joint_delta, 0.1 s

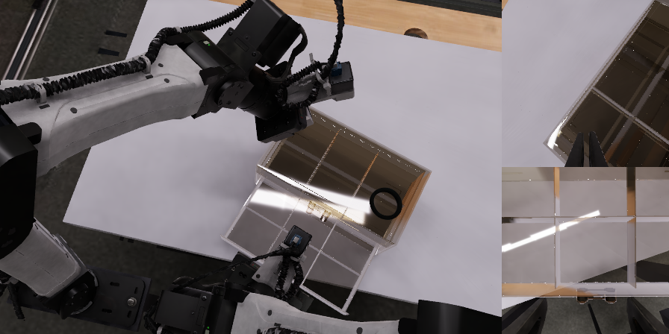R joints 89 86 37 -50 24 112, 73 -60 24, 41 -15 -90, -36 -93 0, 77. L joints -35 99 67 -26 22 32, 313 -63 119, 19 -59 -79, -95 -30 -1, 6. Camera 14 -40 709, 33 7 -94, 20 -98 0

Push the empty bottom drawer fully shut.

R500498509485501503501 L503501500472491503501
